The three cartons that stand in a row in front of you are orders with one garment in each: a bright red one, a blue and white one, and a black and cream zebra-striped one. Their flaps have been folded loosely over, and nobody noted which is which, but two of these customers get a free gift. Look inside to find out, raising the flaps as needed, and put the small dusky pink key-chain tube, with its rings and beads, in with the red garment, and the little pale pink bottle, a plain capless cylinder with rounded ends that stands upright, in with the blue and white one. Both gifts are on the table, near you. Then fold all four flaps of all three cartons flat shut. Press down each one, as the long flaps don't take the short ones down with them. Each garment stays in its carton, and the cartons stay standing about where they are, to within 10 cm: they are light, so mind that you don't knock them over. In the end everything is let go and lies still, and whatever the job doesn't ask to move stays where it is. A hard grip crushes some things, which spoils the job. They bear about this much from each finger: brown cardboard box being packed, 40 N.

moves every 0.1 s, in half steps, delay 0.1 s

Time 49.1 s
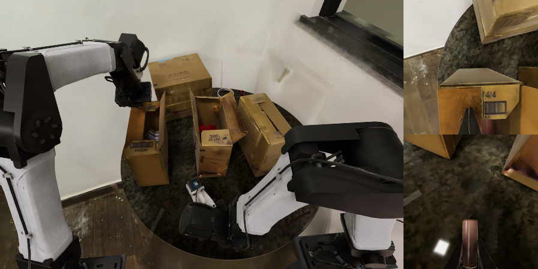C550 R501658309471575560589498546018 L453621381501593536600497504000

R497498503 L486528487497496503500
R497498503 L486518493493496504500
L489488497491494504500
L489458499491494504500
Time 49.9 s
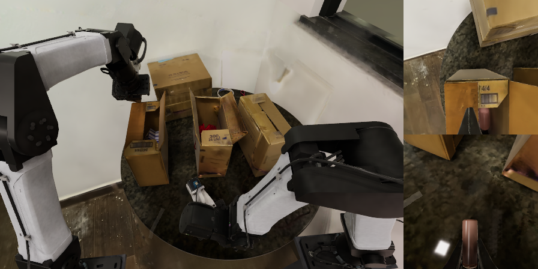C550 R501658309471575560589499545018 L453613380501593537600497505000

L595454353497496503500
L611474357497494503500
L602502373497488503500
L588520383497484505500
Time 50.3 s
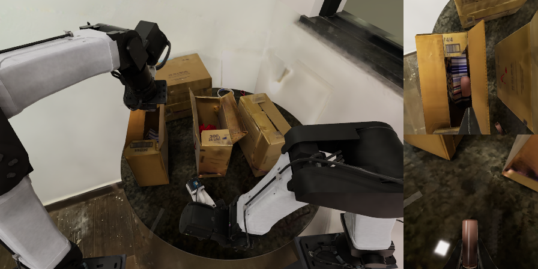C550 R501658309471575560589499545018 L472605359503593536600497499000

L554534410499482504500
L531538435501482504500
L497536464505482503500
L476530487507484502500
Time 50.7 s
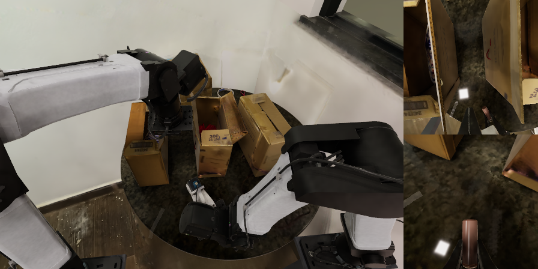C550 R501658309471575560589498545018 L485612343501595532600499500000

R500492500 L456510497509488502500
R500486502 L445494501510490500500
R505460505496504499490 L431482503510492500500
R510436508493508496490 L424480500508494500500
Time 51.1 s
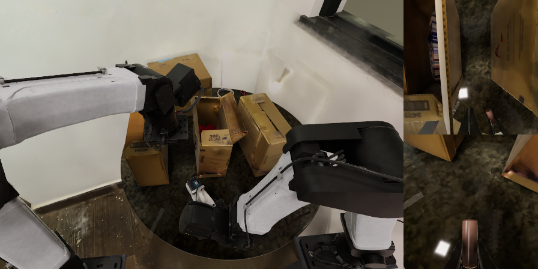C550 R501656310470574560589499545018 L480617342500594533600499505000

R518402514486514493490 L424488494
R529384517481516490490 L430494491
R549378525476518485490 L448508490
R569382528472520478490 L459520492
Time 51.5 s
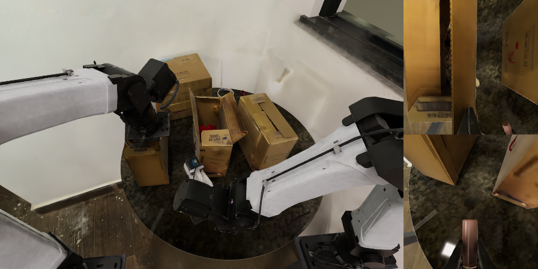C550 R499637314471574560592505539018 L469615342499594535600498508000

R578394538467518473490 L470538487
R581402546466518471490 L480546486
R574416558464516472490 L485542483
R565424564464514472490 L487536483
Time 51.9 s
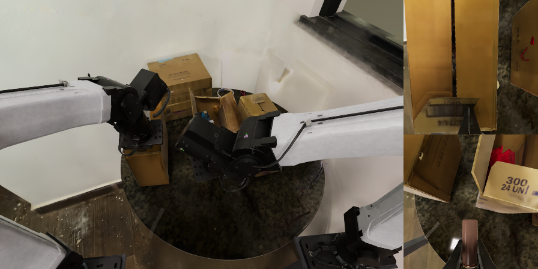C550 R504614327480581556596506526018 L465620341499594535600498507000

R548446577463512474490 L488534484
R535476584461510475490 L488530484495500503500
R528520586458508473490 L490506492491500506500
R521544583457508476490 L491482498491500506500
